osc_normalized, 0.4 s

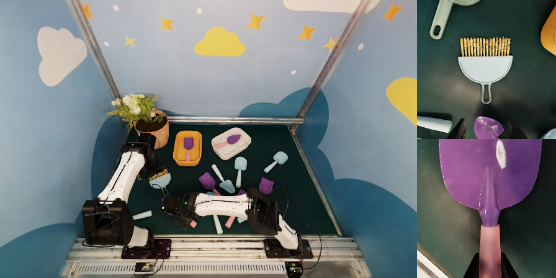R 119 149 31, 11 13 -99, 81 -59 1, 22. L 287 301 148, 19 0 -98, 47 -88 10, 43. Camera -116 70 872, 65 -3 -76, 0 -100 3

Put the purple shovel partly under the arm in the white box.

[-0.003, 0.009, 0.015, 0.004, -0.001, 0.000, 0.84, 0.000, 0.000, 0.000, 0.000, 0.000, 0.000, 0.04]
